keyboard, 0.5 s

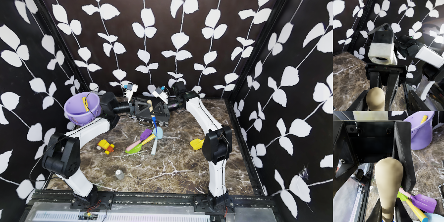R -63 599 492, -93 33 -15, 4 51 86, 18. L -80 549 504, 99 -7 12, 7 -53 -85, 57. Camera 875, 1 77 64, 100 -2 0

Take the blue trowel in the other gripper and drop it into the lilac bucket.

R> x18 L> f1 x16
